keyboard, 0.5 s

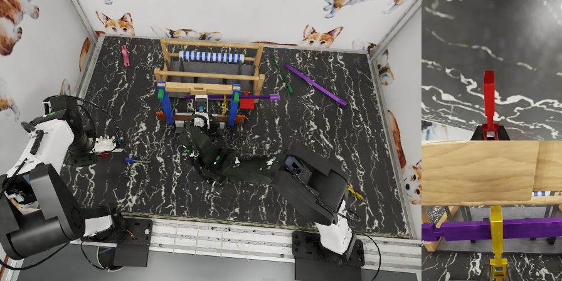R -22 666 400, 0 17 99, 100 1 0, 13. L -370 738 266, -18 98 4, 26 8 -96, 12. Camera 801, 1 92 40, 100 -1 0

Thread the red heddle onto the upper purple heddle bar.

R> d23 x13 L> d11 r7 w39 i8 q3 j5 x12
